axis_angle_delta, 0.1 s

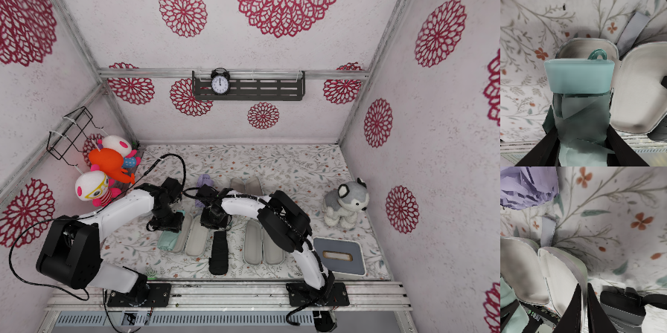R 245 93 29, 2 36 -93, -7 -93 -36, 8. L 214 230 67, -2 2 -100, -14 -99 -2, 53. Camera -140 -68 862, 65 -1 -76, 0 -100 0

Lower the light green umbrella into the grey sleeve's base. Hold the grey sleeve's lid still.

right gripper: 0.1
left position: 0.3 -0.4 -0.9; rotation: -0.34 -0.25 0.91 1.7; gripper: 4.6
